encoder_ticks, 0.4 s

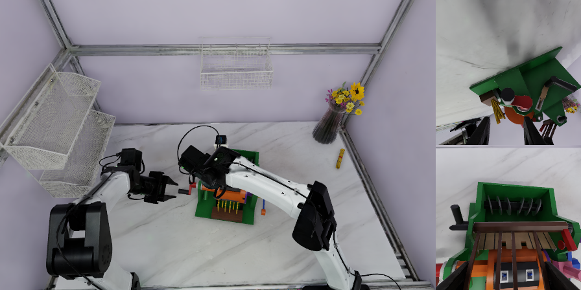R joints 56 125 121 -72 40 58, 353 22 178, 62 -22 -75, -17 -97 14, 76. L joints 2 92 57 -37 41 -75, 327 201 101, 24 -66 -71, 88 -17 45, 37. Camera -116 60 878, 64 -2 -77, -2 -100 0
2683,3466,3420,1226,2504,2707,76,2070,3096,2694,1623,2517,1194,37

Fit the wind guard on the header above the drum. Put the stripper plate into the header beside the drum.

2676,3413,3323,1312,2484,2705,36,2070,3096,2694,1623,2517,1194,38
